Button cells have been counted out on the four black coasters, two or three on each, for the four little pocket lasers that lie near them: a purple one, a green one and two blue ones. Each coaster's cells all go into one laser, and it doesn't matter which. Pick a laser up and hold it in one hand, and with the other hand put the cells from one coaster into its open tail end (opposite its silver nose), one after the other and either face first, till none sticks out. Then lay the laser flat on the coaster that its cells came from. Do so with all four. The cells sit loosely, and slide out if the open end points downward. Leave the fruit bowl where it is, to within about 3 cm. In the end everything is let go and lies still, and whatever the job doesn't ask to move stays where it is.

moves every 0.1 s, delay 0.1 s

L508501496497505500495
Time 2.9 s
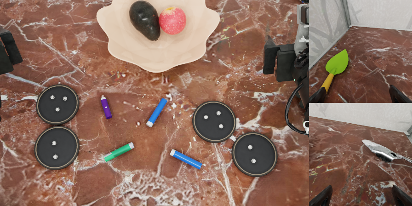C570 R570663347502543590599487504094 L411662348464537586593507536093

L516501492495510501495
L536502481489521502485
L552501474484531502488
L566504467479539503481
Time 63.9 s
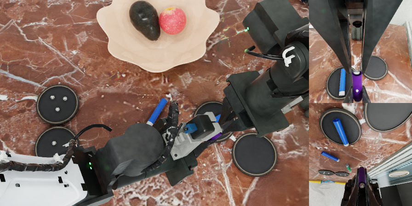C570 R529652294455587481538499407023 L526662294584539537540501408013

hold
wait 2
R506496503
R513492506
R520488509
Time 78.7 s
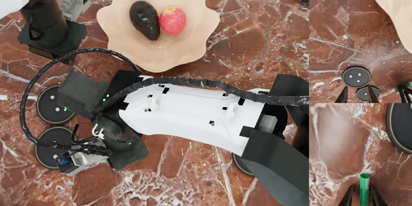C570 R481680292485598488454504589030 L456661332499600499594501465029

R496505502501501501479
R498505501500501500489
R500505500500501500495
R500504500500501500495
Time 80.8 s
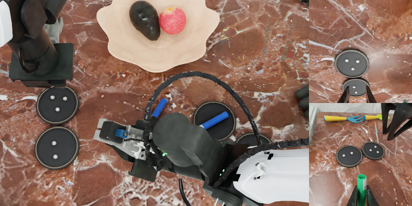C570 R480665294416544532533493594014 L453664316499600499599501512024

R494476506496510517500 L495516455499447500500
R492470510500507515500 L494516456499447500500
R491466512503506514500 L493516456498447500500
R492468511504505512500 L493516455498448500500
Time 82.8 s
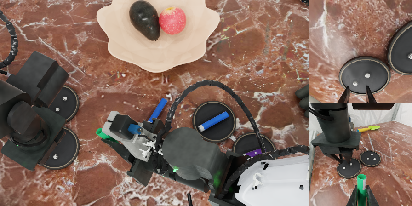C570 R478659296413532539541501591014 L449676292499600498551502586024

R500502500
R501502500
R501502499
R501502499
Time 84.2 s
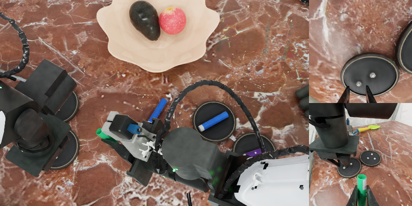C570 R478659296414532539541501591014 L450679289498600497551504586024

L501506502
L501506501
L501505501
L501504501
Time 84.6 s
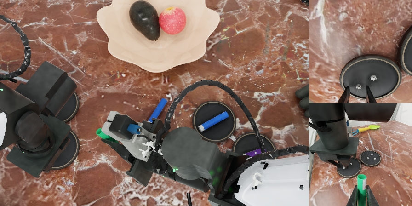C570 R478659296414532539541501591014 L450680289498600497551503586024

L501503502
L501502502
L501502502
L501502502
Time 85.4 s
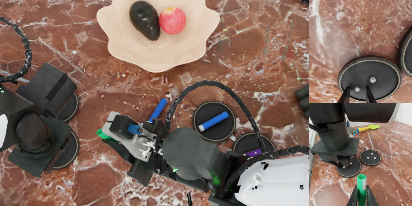C570 R479659295414533539541501591014 L451681290499600498551502586024

hold
hold
L499501499500500500483
L499502499500500500483
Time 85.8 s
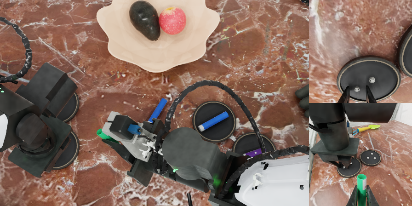C570 R479659295414533539541501591014 L451681290499600498551502586014

L500501500500500500492
L499501498
L499494498
L499486498
L506464502497499495500
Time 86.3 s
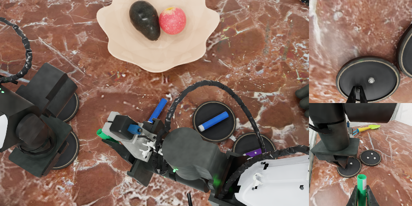C570 R479659295414533539541501591014 L450680289499600498551503586006

L513443507495498489500
L530427517491496478500
L538423515484494470500
L541433508480496468500
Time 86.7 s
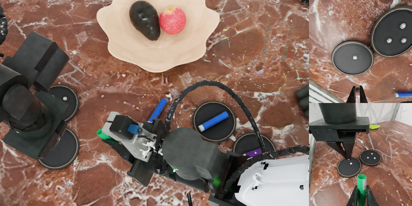C570 R479659295414533539541501591014 L459659299518598495545497589006

L541443501479497468500
L539464491482499474500
L537480488486499479500
L531494487491500486500
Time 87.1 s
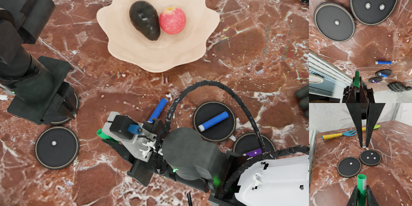C570 R479659295414533539541501591014 L467651300537591482542501591006

L527501490494499490500
L519501494497499493500
L513499498498498494500
L509496501499498494500
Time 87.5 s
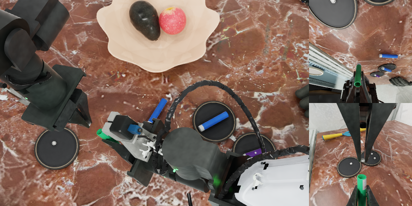C570 R479659295414533539541501591014 L472652297540589479542502591006

L508496500499499495500
L507496499498499495500
L506495499498500495500
L505496499499500496500
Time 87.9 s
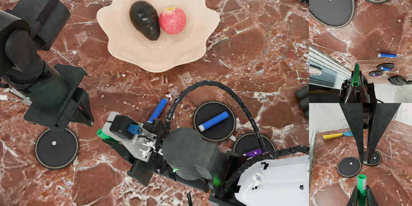C570 R479659295414533539541501591014 L473652297542588479542502591006

L504497499499500497500
L502498500
L501498500
hold
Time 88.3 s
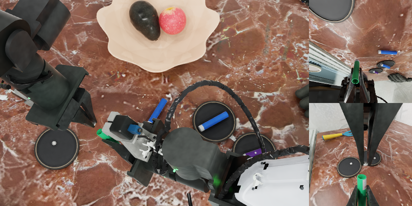C570 R479659295414533539541501591014 L474651297544587478542502591006

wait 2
L504501496
L508503491
L508505491
L506506494
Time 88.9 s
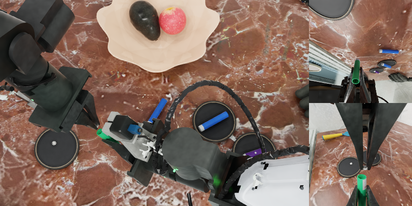C570 R479659295414533539541501591014 L476653294544587476543504590006

L503502499
hold
hold
L499498499
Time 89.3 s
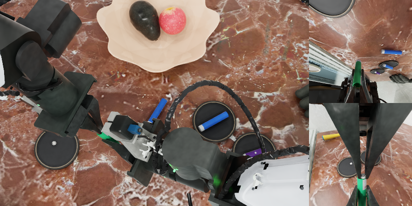C570 R479659295414533539541501591014 L477653295544587477542503591006

L499498498
L499498499
hold
hold
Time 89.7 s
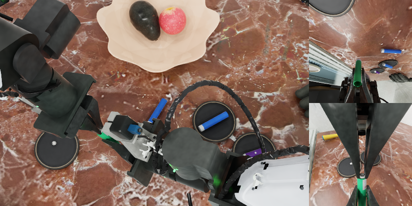C570 R479659295414533539541501591014 L477653294545587478542502591006

hold
hold
L499501500500500501517
L499501500500500501517
L499501500500500500511
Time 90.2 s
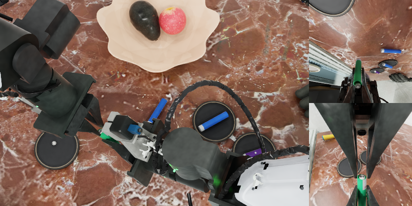C570 R479659295414533539541501591014 L477653294545587478542502591022

hold
hold
hold
L494497503
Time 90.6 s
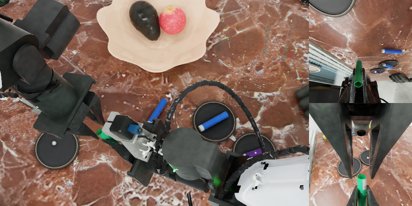C570 R479659295414533539541501591014 L476653294545587477541502591023

L489494506
L478494508502501503500
L469494510503502506500
L463507508507505513500
L460521504511507519500
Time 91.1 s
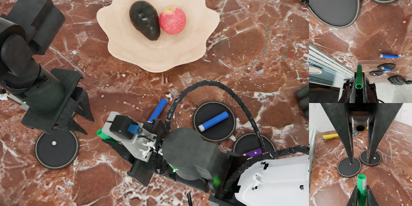C570 R479659295414533539541501591014 L468654297538590481541502591023

L454538500514509527500
L447551499516509533500
L453552505516508531500
L462548511516507526500
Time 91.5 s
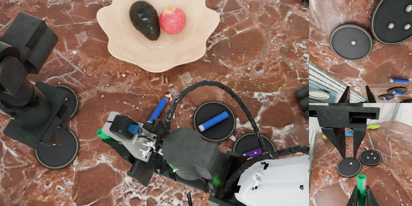C570 R479659295414533539541501591014 L455668293514598487547505588023

L477535516513505516500
L487527516510503510500
L495517515507503505500
L498512511504502504500
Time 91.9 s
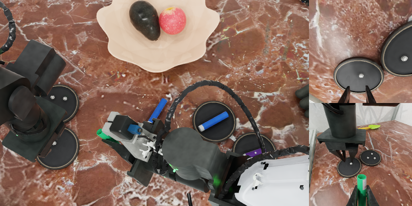C570 R479659295414533539541501591014 L450677295502600496549502587023

L498508508502502503500
L498507505501502503500
L497508502500502503500
L496509500500502503500
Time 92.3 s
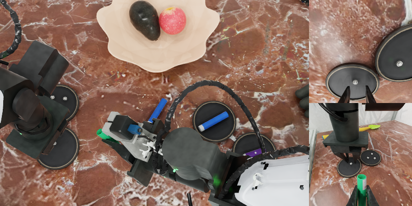C570 R479659295414533539541501591014 L450679297502600499549500587023

L496509499499502503500
L496508499499502503500
L497506500499502502500
L497505499499502502500
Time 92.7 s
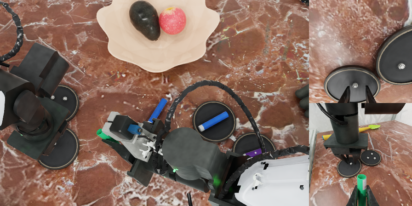C570 R479659295414533539541501591014 L450680297502600499549500587023

L496504499499502503500
L496504499499501503500
L497503499
L498502499
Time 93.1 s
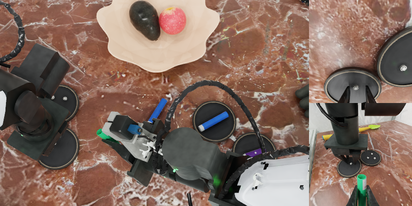C570 R479659295414533539541501591014 L449680297500600499550501587023

hold
hold
hold
L500502500
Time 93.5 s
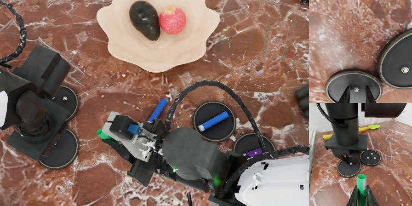C570 R479659295414533539541501591014 L449681297499600499550502586023

L500503500
L500502500500500500483
L500501500500500500483
L499501498499500500493
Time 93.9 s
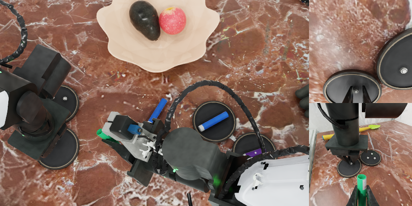C570 R479659295414533539541501591014 L449681298499600499550501586006

L499501498
L499493498
L499485498
L508463498496499494500
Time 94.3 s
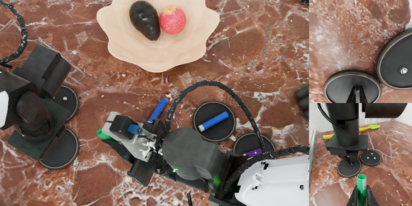C570 R479659295414533539541501591014 L449681297499600498551502586006

L517442500494498488500
L536424503491495477500
L546420497484493468500
L548432488480493467500
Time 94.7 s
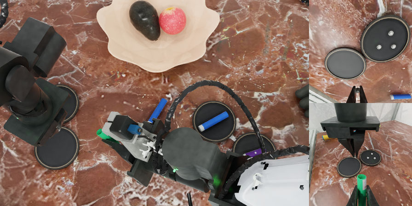C570 R479659295414533539541501591014 L457662301514599496549497587006

L547443483479493469500
L544470479481494476500
L543489480485495481500
L536501484490496487500
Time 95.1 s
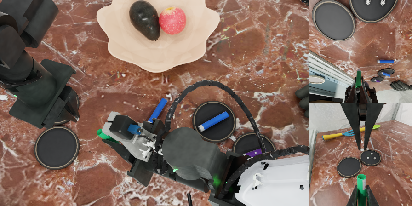C570 R479659295414533539541501591014 L469651298536591482545500589006

L529508488494496490500
L519504496496495493500
L514498500498496494500
L511494503499496494500
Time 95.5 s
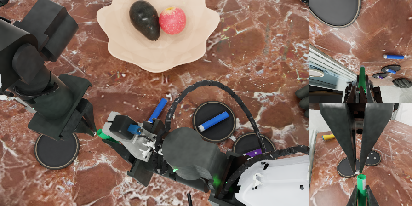C570 R479659295414533539541501591014 L474655294540589478544503590006

L509493501499497495500
L508493500498498495500
L508493499498498495500
L507494499499499496500
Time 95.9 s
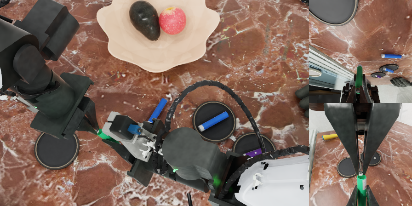C570 R479659295414533539541501591014 L475654294542588478542503591006

L505495500500499497500
L503496501
L501497502
L501497502
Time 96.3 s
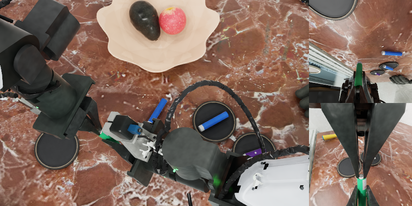C570 R479659295414533539541501591014 L476654294544587477542503591006

L500498502
L500498502
L500498502
L500498501
L500498501
L500498501
hold
